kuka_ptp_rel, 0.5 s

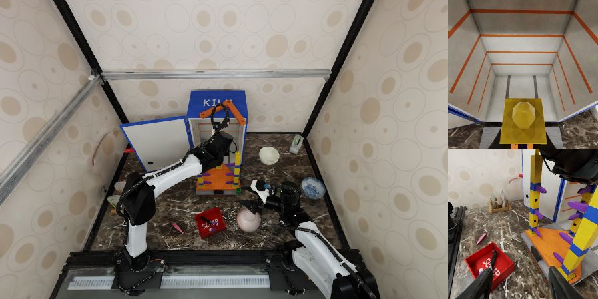R joints 13 46 17 9 -52 -15, 209 -119 193, 38 90 -19, 92 -40 -3, 59. L joints -46 113 97 -22 -39 -26, 451 -10 246, 88 -2 -47, -2 -100 1, 22. Camera -145 -36 907, 64 0 -77, -1 -100 0

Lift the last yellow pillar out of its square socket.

R: PTP_REL {A1 0.02, A2 -0.11, A3 0.02, A4 -0.12, A5 0.02, A6 0.01}
R: GRIP(60.3)
L: PTP_REL {A1 -0.07, A2 -0.49, A3 7.92, A4 -8.31, A5 0.09, A6 -0.01}
L: GRIP(0.0)
